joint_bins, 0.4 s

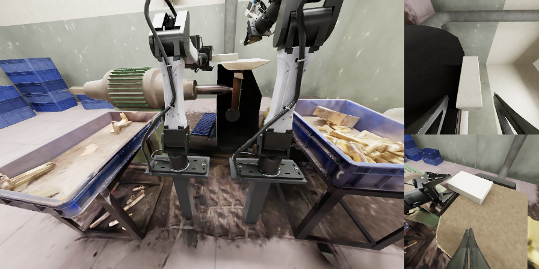R joints -7 96 113 -55 -31 -22, 443 -111 727, 73 45 -52, 52 -85 -1, 0. L joints -2 106 80 26 26 -90, 562 54 667, 88 -47 -1, 0 -1 100, 75. Camera -321 11 703, 83 13 -54, 11 -99 -6

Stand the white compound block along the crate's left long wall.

128 128 128 128 128 128 0 126 136 139 125 125 128 196
